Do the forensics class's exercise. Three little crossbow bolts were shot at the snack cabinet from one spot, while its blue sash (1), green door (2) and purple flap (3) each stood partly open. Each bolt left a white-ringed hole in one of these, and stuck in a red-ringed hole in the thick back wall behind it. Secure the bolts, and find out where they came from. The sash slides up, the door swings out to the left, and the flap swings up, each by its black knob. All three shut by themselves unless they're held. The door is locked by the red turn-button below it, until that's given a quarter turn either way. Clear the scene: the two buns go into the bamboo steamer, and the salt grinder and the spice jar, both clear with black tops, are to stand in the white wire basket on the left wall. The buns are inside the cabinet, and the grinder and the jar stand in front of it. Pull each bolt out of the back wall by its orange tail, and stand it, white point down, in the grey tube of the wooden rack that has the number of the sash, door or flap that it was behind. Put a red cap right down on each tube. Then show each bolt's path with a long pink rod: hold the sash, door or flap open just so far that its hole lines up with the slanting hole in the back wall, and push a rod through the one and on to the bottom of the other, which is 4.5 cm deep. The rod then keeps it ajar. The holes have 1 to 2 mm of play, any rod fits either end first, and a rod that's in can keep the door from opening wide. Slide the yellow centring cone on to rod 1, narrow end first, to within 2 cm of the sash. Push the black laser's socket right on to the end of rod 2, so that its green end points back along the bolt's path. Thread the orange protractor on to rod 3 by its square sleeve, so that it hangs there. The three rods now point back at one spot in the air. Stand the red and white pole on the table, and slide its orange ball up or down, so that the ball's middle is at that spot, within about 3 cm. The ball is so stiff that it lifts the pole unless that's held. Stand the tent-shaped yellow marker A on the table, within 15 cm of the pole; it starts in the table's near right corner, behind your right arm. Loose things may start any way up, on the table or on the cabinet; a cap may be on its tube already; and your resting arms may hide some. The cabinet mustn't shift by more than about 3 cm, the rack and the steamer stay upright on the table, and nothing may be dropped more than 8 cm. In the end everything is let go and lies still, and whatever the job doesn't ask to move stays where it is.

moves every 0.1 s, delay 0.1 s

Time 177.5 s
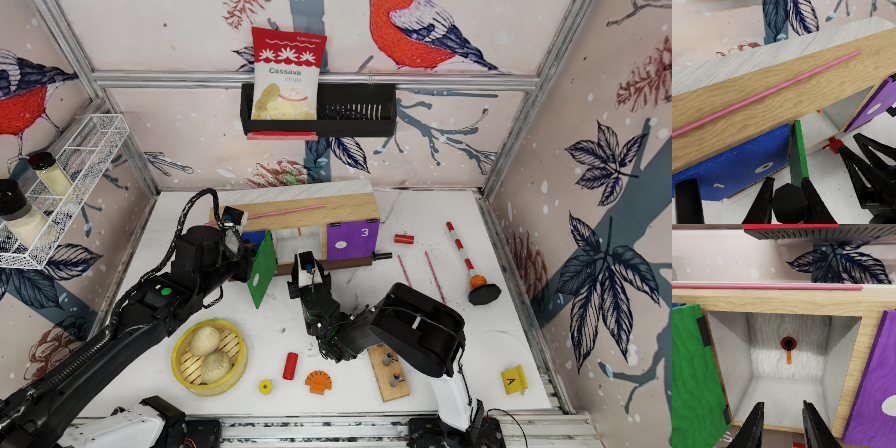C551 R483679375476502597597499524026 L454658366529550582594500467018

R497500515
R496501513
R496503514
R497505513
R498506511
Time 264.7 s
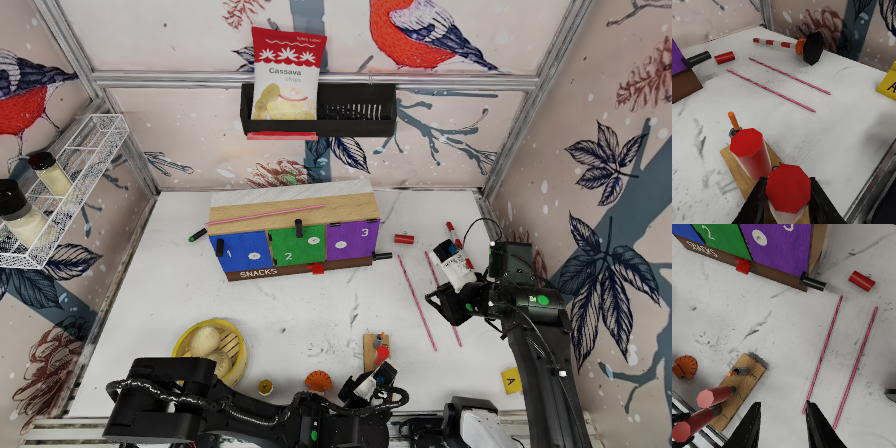C551 R555663338459578548583509555031 L531690306558538572576506435027

L506480502501498491490
L506482502501498492490
L504484503501498493490
L503488502501498495490
L502491502501498496490
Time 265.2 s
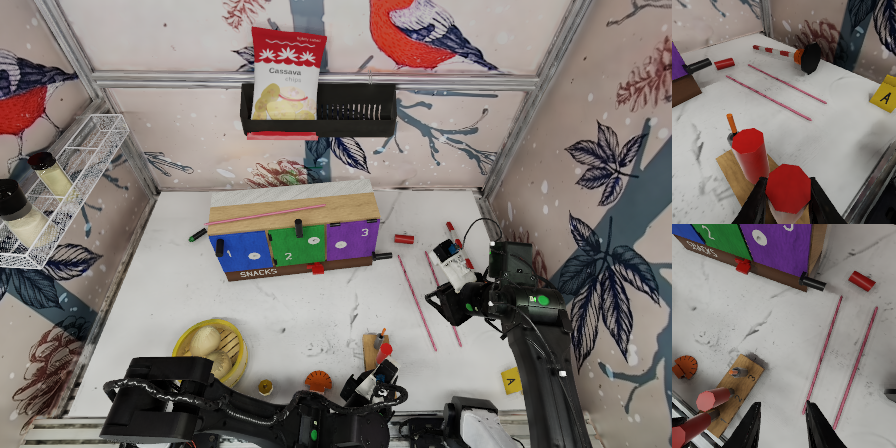C551 R555663338459578548583509555031 L532687306560535572576502436027

L501494501
L500497501
hold
hold
hold
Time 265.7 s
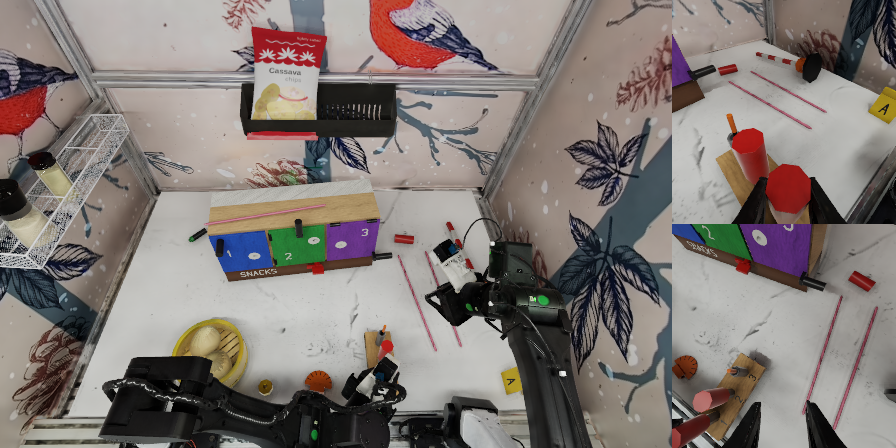C551 R555663338459578548583509555031 L532684307560532574578500437027

hold
L499503498
L498505497
L497506496500500499490
L496508495
L496511495
L495516495
L494521496
L494525497499500503490
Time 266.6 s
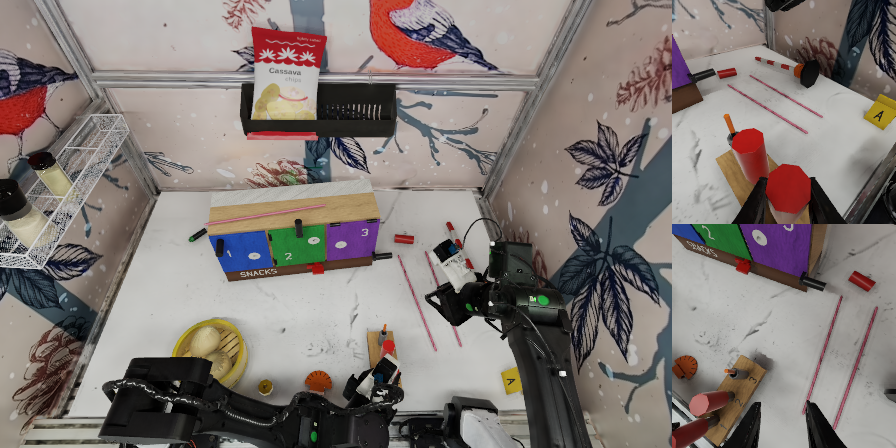C551 R555663338459578548583509555031 L533683306560530574578497437027

L494528497499500504490
L495530497499500504490
L495533497499501505490
L495536496499501506490
L494536496499501507490
